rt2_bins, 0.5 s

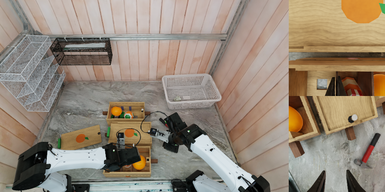R 191 -181 131, 26 25 -93, 93 -33 17, 35. L 158 48 67, 49 0 -87, -2 -100 -1, 2. Camera -119 -62 882, 63 -1 -77, -2 -100 0

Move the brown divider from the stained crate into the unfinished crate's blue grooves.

0 128 128 128 128 128 128 156 128 129 130 130 128 127 208
